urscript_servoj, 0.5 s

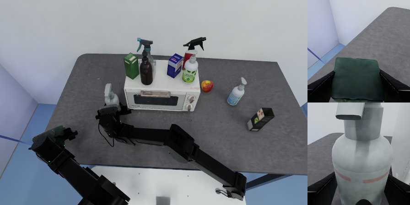R joints 69 152 119 17 54 13, 372 260 93, 96 23 -19, 23 -97 0, 63. L joints 58 41 13 -2 24 13, 199 485 103, 76 45 -46, 51 -86 0, 59. Camera -125 41 845, 56 1 -83, 3 -100 1
servoj([1.2120, 2.6573, 2.0759, 0.2955, 0.9458, 0.2220]) # right
rq_move(80) # right
servoj([1.0055, 0.7122, 0.2320, -0.0283, 0.4172, 0.2195]) # left
rq_move(93) # left

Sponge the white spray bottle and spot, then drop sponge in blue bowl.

rq_move(193) # right
servoj([1.0065, 0.7083, 0.2418, -0.0366, 0.4292, 0.2246]) # left
rq_move(205) # left
